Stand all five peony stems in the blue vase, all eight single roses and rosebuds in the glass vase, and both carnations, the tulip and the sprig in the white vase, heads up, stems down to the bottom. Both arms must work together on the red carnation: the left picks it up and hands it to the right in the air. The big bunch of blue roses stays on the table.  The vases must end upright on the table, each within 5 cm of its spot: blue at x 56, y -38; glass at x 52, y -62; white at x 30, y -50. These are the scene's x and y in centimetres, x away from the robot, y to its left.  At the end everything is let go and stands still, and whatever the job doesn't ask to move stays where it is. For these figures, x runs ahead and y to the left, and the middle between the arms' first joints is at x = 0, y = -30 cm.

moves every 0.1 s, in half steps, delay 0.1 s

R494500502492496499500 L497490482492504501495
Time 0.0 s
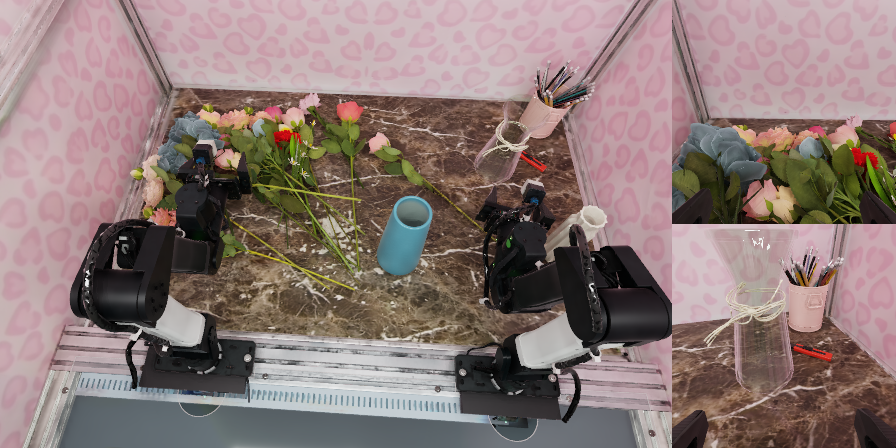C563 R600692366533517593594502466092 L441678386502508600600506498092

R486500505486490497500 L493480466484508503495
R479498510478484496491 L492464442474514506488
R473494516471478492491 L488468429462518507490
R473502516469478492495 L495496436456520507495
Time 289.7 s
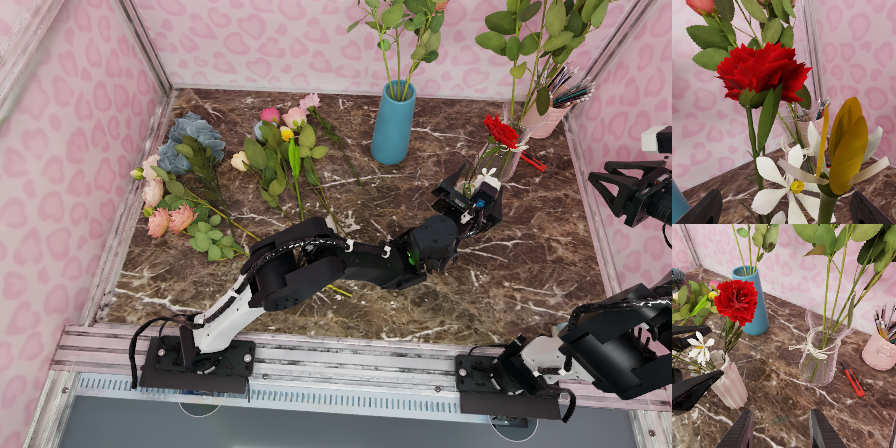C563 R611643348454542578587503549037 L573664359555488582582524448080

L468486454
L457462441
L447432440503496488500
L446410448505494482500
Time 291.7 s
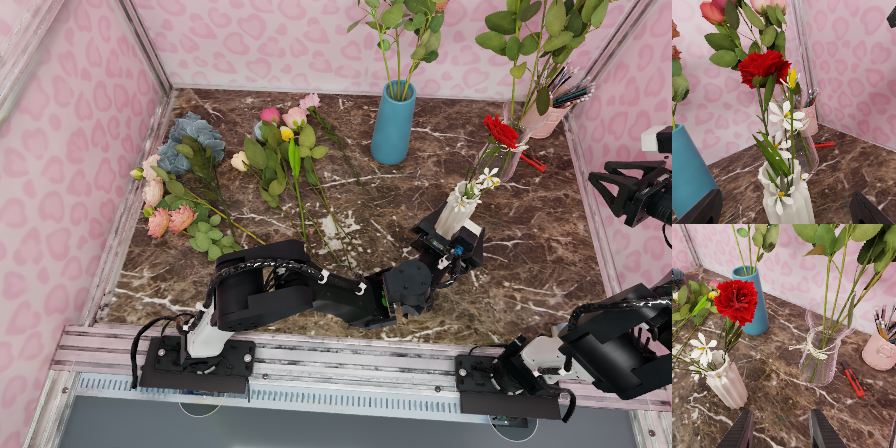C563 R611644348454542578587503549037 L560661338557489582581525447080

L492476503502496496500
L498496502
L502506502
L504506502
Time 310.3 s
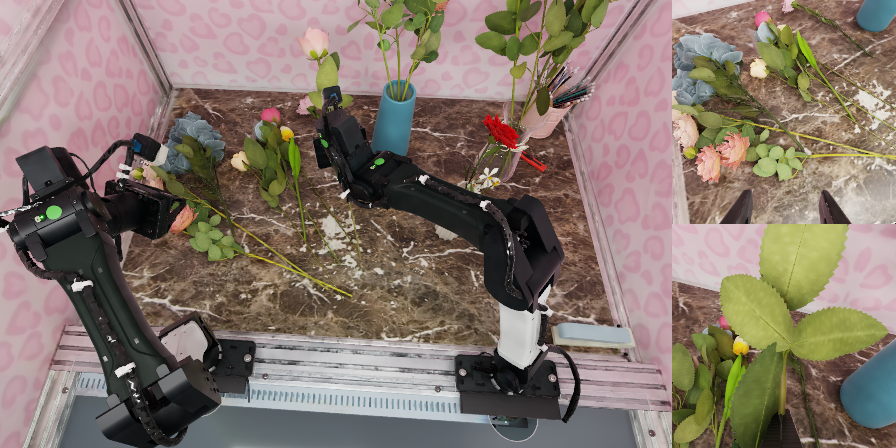C563 R500666392483546587598499520000 L433652341527573563591502458042

R589388461550490518500
R600376466552488520500
R601356480556488522500
R601352488556488522500
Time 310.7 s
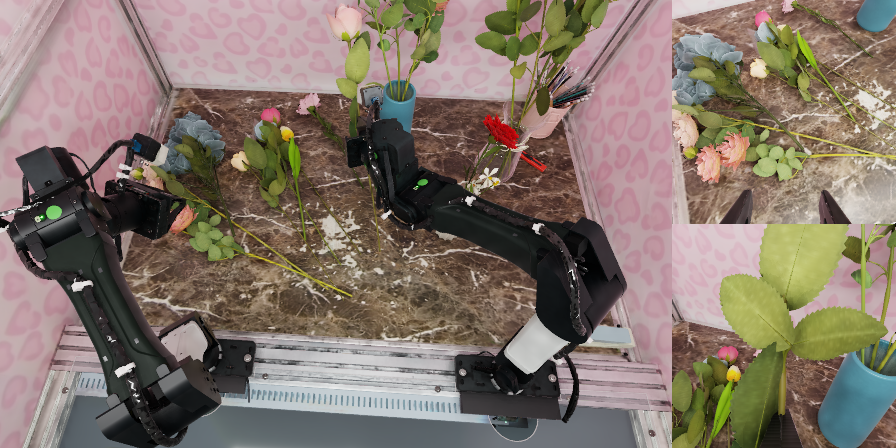C563 R515654388478526594597502523000 L433652341527573563591502458042

R600362496554486518500
R596376501549484514500
R595388507545482513500
R593394511543482511500
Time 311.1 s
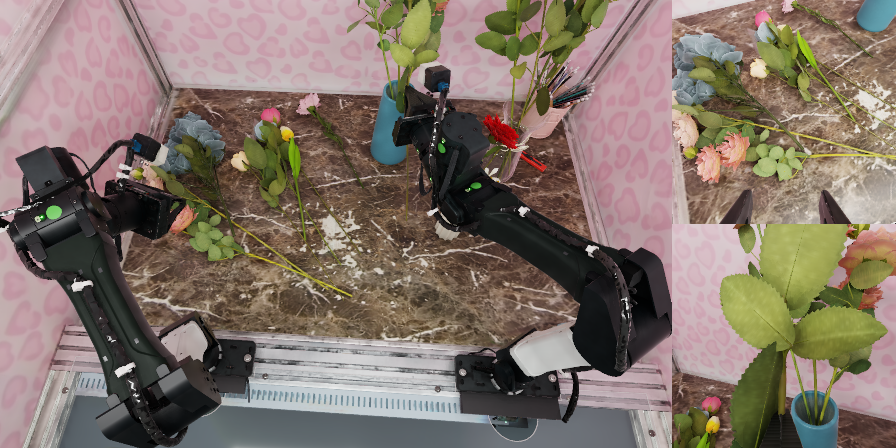C563 R538633391476499597597507524000 L433652341527573563591502458042

R589396515541480509500
R587398515539480507500
R587396513537478507500
R585386513537478509500
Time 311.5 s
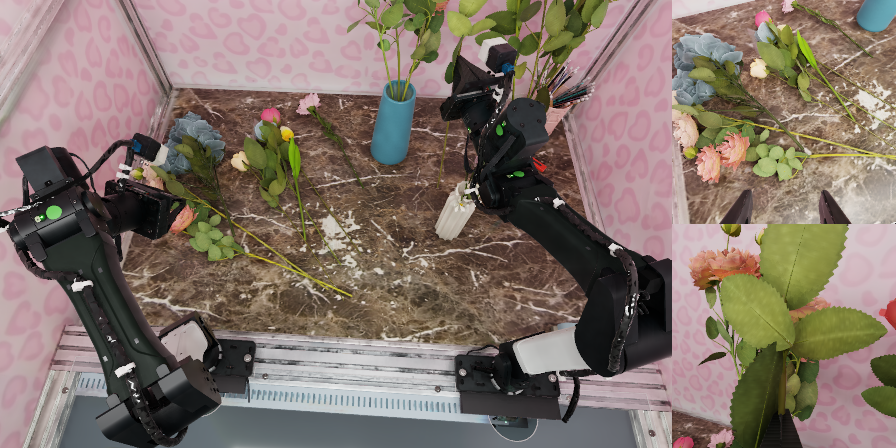C563 R556623395475484595596506526000 L433652341527573563591502458042

R583384514537478509500
R581396514531478510500
R583402504525480506500
R584402495519480507500
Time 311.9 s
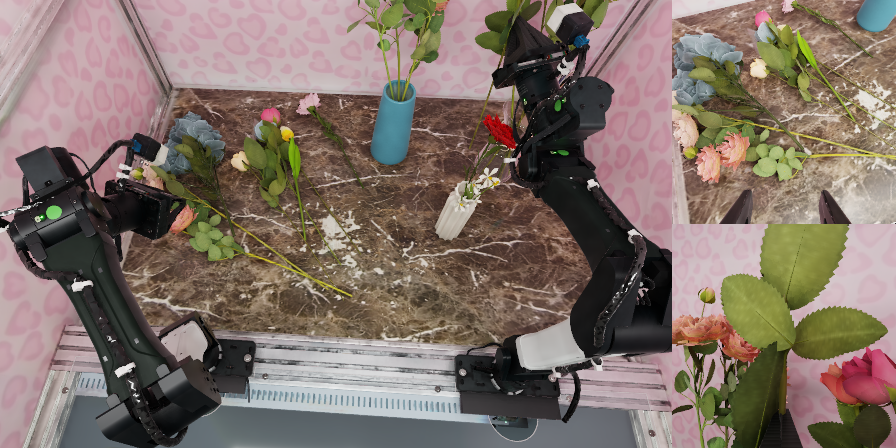C563 R574606399473466590595505530000 L433652341527573563591502458042

R581404486512482503500
R577408482506484504500
R568436503498486502500
R562466529492486503500
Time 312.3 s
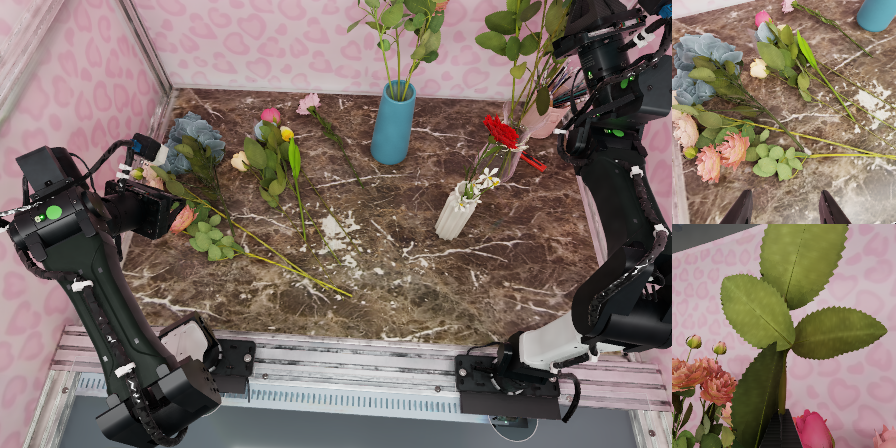C563 R591588396471455585594502533000 L433652341527573563591502458042

R553504562486486503500
R546530581482488505500
R530552570482490505500
R518558549486492505500
